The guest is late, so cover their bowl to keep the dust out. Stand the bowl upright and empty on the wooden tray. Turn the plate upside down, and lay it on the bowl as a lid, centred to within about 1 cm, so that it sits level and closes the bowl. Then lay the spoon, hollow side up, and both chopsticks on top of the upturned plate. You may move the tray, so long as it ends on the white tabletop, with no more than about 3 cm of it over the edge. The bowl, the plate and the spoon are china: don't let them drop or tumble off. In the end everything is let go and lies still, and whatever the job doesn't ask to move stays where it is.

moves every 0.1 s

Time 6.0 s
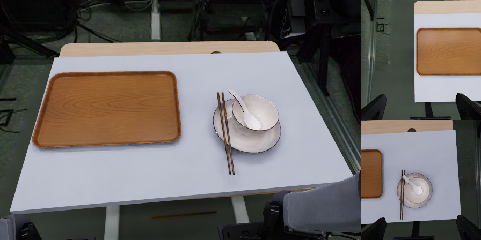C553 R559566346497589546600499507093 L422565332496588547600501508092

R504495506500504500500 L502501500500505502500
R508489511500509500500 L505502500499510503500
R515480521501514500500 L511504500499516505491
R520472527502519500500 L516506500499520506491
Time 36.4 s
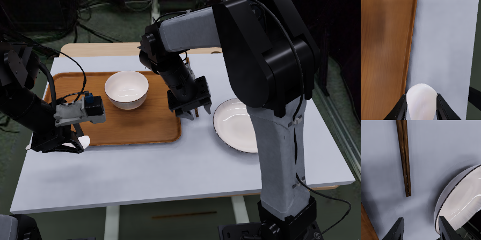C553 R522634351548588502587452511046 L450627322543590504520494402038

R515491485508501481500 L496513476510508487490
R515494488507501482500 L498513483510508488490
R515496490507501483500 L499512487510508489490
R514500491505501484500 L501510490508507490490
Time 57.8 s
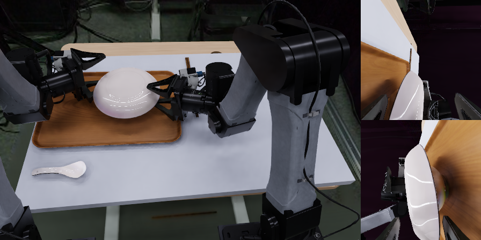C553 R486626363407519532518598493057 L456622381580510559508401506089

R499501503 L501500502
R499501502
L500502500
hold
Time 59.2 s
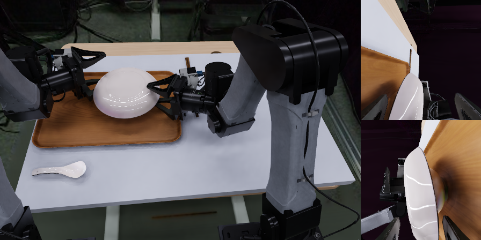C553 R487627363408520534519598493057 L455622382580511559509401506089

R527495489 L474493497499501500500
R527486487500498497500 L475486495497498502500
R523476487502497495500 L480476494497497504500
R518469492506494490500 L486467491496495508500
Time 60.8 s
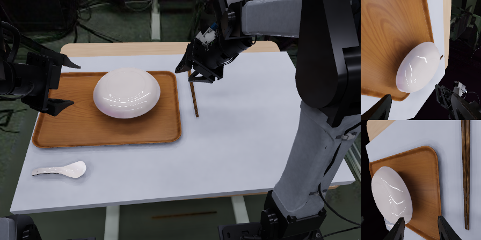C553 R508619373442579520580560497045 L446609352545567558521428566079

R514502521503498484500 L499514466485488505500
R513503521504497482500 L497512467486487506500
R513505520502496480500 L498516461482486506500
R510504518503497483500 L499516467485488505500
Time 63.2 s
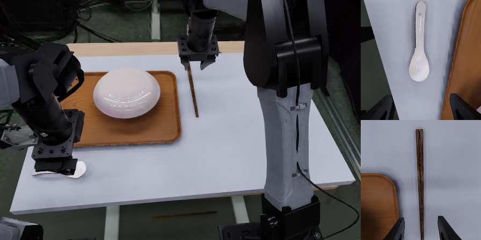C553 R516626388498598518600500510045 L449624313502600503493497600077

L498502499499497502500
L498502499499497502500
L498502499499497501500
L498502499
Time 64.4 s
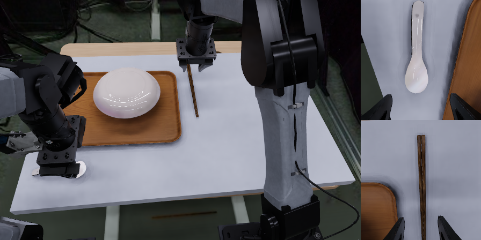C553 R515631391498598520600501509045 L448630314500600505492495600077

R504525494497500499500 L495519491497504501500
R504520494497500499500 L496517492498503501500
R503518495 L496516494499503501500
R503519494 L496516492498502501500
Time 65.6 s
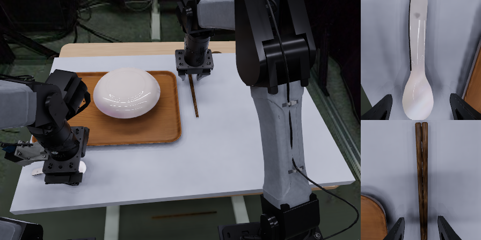C553 R515640392498598520600500509045 L448638314499600505494495600077

R504509493 L498506493
R504509493 L498505494
R502506495 L498503495
R501503498 L499502498
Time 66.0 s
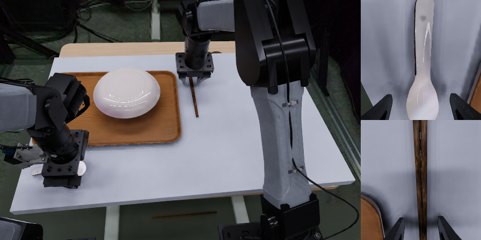C553 R516642390498598518600500509045 L447639313499600504495496600077

R501502498
R501502498
R500502498
R500502498
R500502498
R501502498
R501502498
R500502498
R500502498
R501502498 L501498501
R501502498 L501497502
R500502498499499500492 L501498502500500500492
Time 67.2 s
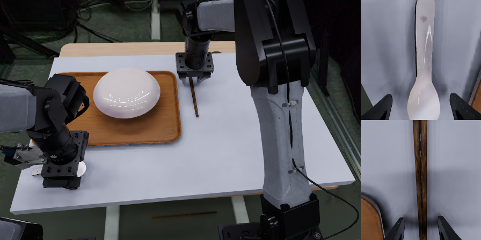C553 R516642390498598518600500509043 L447640312499600503496497600075

R500502498499499500492 L501497503500500500492
R500501498499499500484 L501497503500500500484
R500501497499499500484 L501498503500500500484
R499502497499499500484 L501497503500500500484
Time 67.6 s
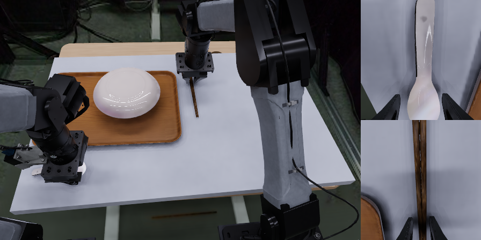C553 R516642390499598519600500509021 L447640312499600503496497600054

R500502498499500500486 L501497503500500500484
R500501498499500500488 L501497504501500500484
R500501498499500500492 L501497504501500500484
R500501498499499500493 L501498504501500500484
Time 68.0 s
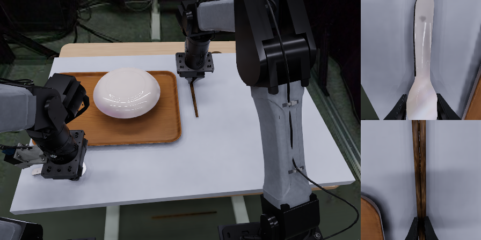C553 R516642390498598519600500509010 L447640313499600504496496600038

R500501498499500500495 L501498503500500500484
R500501498499500500495 L501499501500500500492
R500501498 L501500500500500500492
R500496498 L500496499500500500492
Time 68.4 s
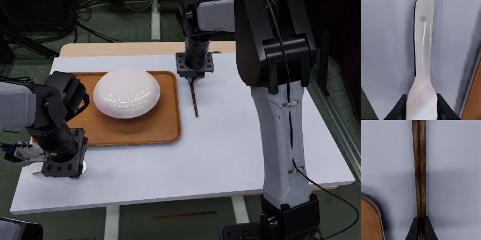C553 R516642390498598519600500509010 L447639313499600504496496600038

R500492498 L500490499
R499479498500498500492 L501482502500504500490
R498467497500497500492 L502476506502508499490
R494453498502495501492 L504476511503513499490
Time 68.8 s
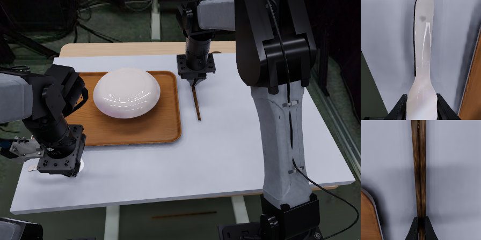C553 R517641386501599511599498510010 L447634313499600501499499600038

R489440503506494503492 L506478512503518499490
R486438510510494504492 L506483511503517500490
R480430512513492505492 L508484513502519500490
R478426508513491505492 L510484515501520500490
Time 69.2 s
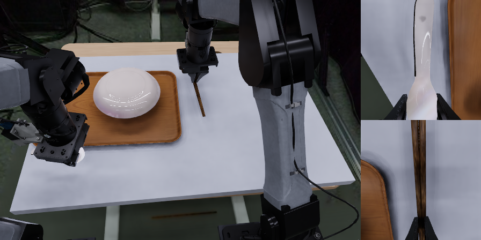C553 R517632383502600507599497515010 L449628317499600503514497599038

R479433507512491505492 L509487514501518500490
R480436507513491506492 L512486518500520500490
R482440505512491506492 L515483521499523500490
R484449506510493505492 L520481530500526500490
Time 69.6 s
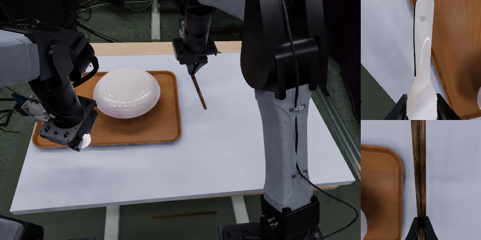C553 R514623381501600509598497521010 L452623322500600502530498595038

R485456510511495506492 L521481532500527500490
R488462511511496505492 L522483533500528500490
R490466509510497505492 L522484533500528500490
R490466509510498505492 L522485533500528500490
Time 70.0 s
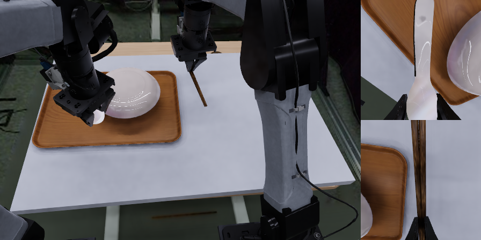C553 R513620381500600510597497524010 L459616335500600502556498583038

R490466509510498505492 L522487533500528500490
R491469509509498505492 L521490531500528500490
R493479506506499503492 L519493527500527500490
R497492503 L513497518500521500490
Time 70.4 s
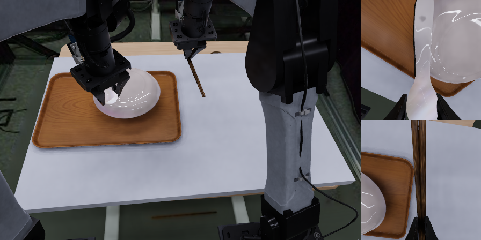C553 R511611383496598519597499526010 L466612345501600502575498566038

R499502500 L511499515500520500490
R500505500 L510500513499519500490
R500505500 L511501514499519500490
R500504500 L509502509499514500490
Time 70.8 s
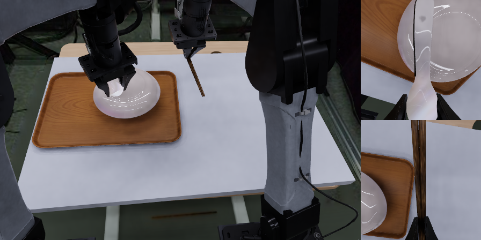C553 R511611383496598519597499526010 L468611350501600501585499553038

R500504500 L508503507499514500490
R500504500 L507504506500514500490
R500505500 L507505507500515500490
R500505499 L507505505499514500490
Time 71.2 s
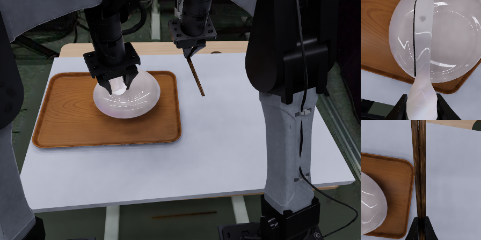C553 R511611383496598519597499526010 L469612352501600501590499543038

R501505499 L506506505499515500490
R501505499 L506507505500516500490
R501505499 L505507503500513500490
R501505499 L504505502499509500490
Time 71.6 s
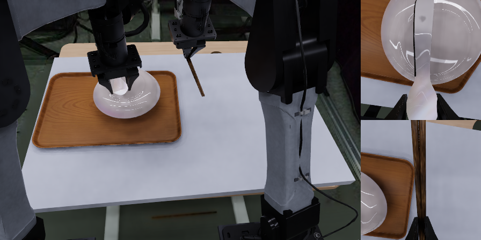C553 R511611383496598519597499526010 L470614353500600500595500532038

R501503499 L504503502500506500490
R501502499 L504503502500504500490
L504502501500503500490
L503502501
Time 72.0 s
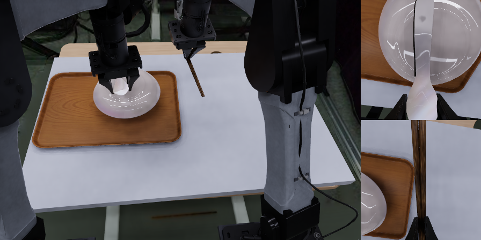C553 R511612383496598518597499526010 L470614353500600500596500529038

L503502501
L502501501
hold
hold
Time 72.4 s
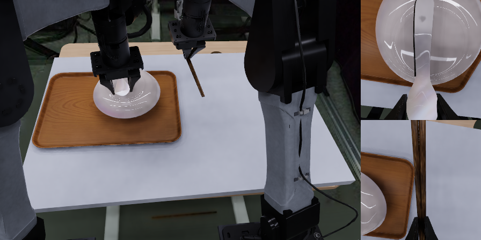C553 R511612383496598518597499526010 L471614353500600499596500528038

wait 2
L500504501
L500507500
L499508498
L498511495
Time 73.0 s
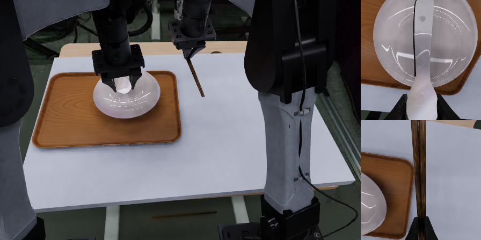C553 R511612383496598518597499526010 L472614355501600502596498528038

L497514493497500501490
L496516491496500501490
L496516490496500501490
L496515491496500501490
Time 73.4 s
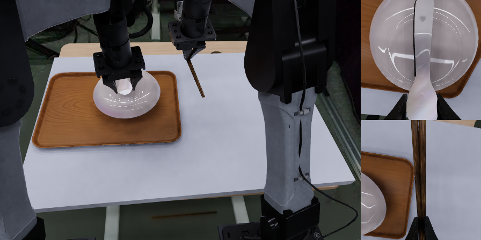C553 R511612383496598518597499526010 L472616356502600504596497527038

L496512490496500501490
L496511490496500502490
L496510490496500502490
L496509491496500501490
L496509491496500501490
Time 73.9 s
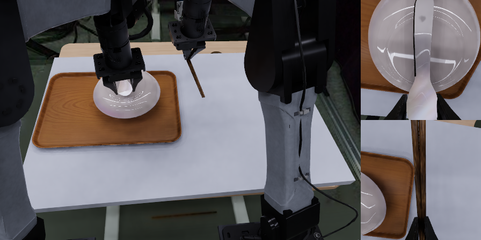C553 R511612383496598518597499526010 L472617356502600503596497527038

L496509491496500501490
L497507493497499501490
L498504496
L499502498
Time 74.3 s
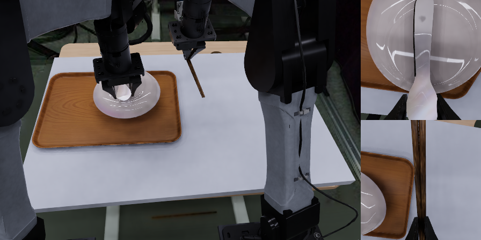C553 R511612383496598518597499526010 L471619354501600500596499527038

hold
hold
hold
L499500500500500500527
L499500500500500500527
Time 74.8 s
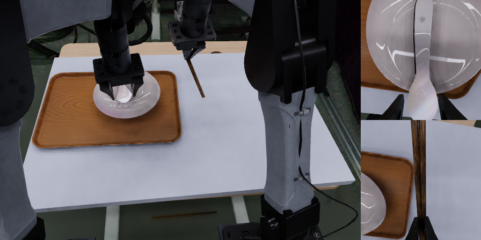C553 R511612383496598518597499526010 L471619353500600500596500527055

L500500500500500500517
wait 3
L500493500
L500486500
L499471500
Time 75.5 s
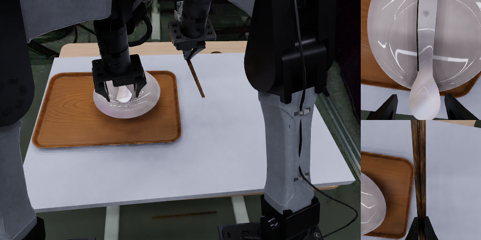C553 R511612383496598518597499526010 L471618352499600497596501527064

L499457503
R491498497 L494452500505500498500
R483496494 L489453493505500498500
R478495492 L486455490506500498500
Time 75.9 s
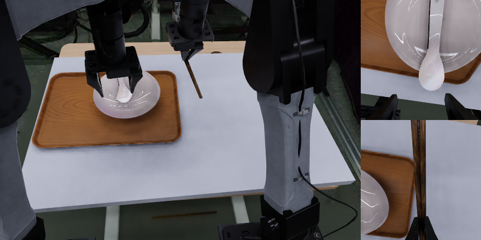C553 R508612381496598517597499526010 L468610348498600493596504527064

R471492491 L480456488508500497500
R468490492 L476460484509501497500
R465488492 L471465476507501498500
R474489495503501501492 L477476478504502499500
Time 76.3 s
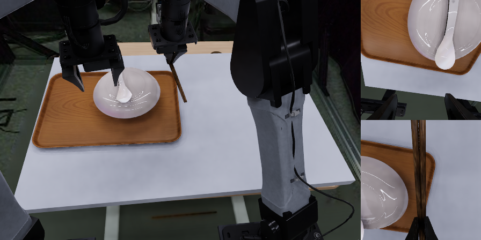C553 R498611377495599515596501527010 L461600343500600499596500529064

R475491496503501501492 L477481477502502500500
R474492495503502500492 L474484473
R467491493503502500492 L469483468
R473492494 L477483477504502500500
